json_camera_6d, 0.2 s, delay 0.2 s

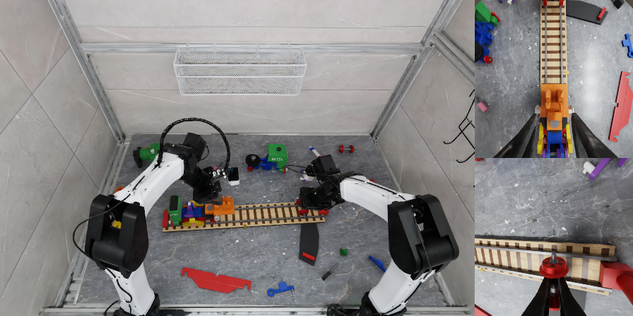R 233 162 942, -27 40 88, 96 12 24, 12. L -61 120 856, 49 53 69, 6 77 -64, 46. Camera 888, 1 -64 -77
{"right": {"position": [0.233, 0.162, 0.942], "rotation": [0.007, -0.911, 0.413, 0.963, 0.118, 0.244], "gripper": 0.012}, "left": {"position": [-0.061, 0.120, 0.856], "rotation": [0.867, -0.357, -0.347, 0.061, 0.767, -0.638], "gripper": 0.046}}

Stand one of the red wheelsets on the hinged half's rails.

{"right": {"position": [0.235, 0.167, 0.947], "rotation": [0.007, -0.914, 0.406, 0.963, 0.116, 0.245], "gripper": 0.000}, "left": {"position": [-0.060, 0.120, 0.856], "rotation": [0.867, -0.358, -0.346, 0.062, 0.767, -0.638], "gripper": 0.046}}
